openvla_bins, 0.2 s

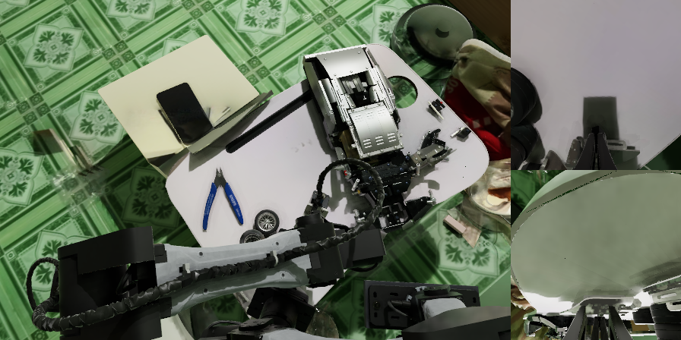R 60 216 672, 22 -19 96, -91 -39 14, 22. L 80 165 682, 2 25 97, 94 32 -10, 5. Camera 728, -2 -26 -97

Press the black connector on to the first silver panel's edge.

128 128 128 128 128 128 60 130 125 129 128 130 128 0
